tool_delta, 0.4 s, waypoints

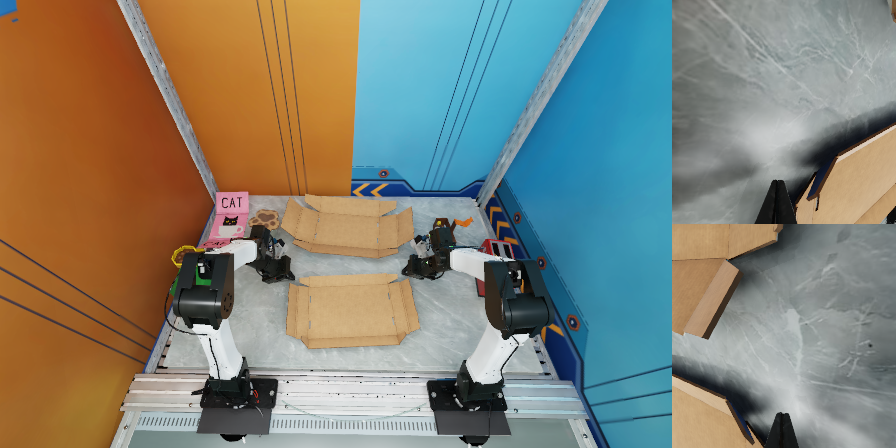R 236 852 487, -51 82 27, 85 53 3, 0. L -157 854 469, 54 84 9, 84 -54 3, 0. Camera 882, 0 77 64, 100 0 0

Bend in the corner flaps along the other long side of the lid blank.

R495475514500498500500 L495526512502501500500
